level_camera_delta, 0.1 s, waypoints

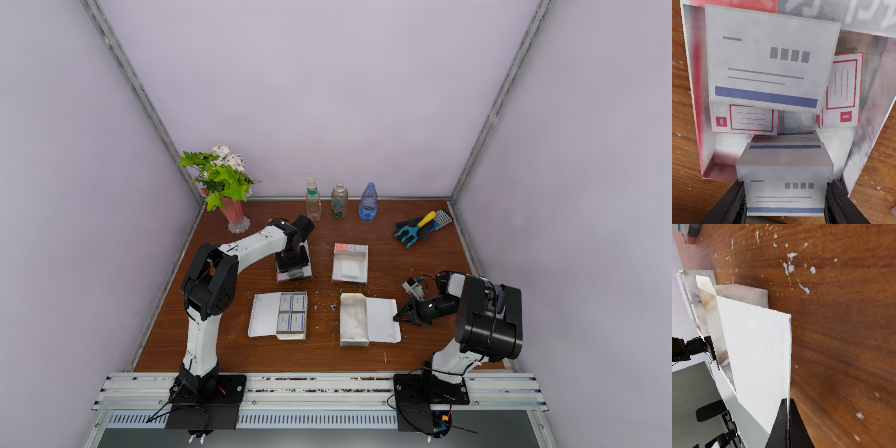R 193 837 307, -77 64 -1, 64 77 -1, 1. L -152 836 492, -6 99 15, 94 0 34, 48. Camera 889, 0 77 64, 100 0 0

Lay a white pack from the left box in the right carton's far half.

R499500500500500499499 L499478498501499499481
